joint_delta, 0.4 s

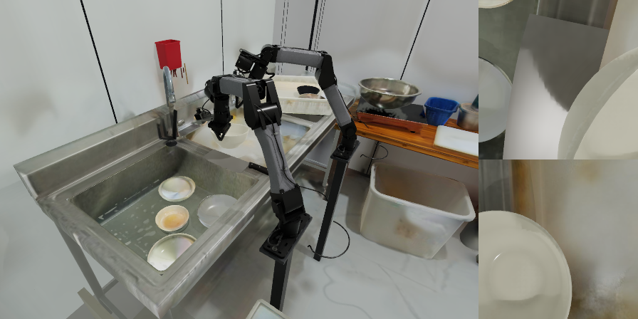R joints 31 122 130 -72 3 33, 435 -60 279, 38 18 -91, -2 -98 -20, 62. L joints -25 123 115 -70 2 -37, 422 114 193, 16 -11 -98, 20 -97 14, 7. Camera -193 848 707, 48 -68 -55, -82 -58 0

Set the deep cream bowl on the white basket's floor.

R500500500500500500499 L501479510512514508493
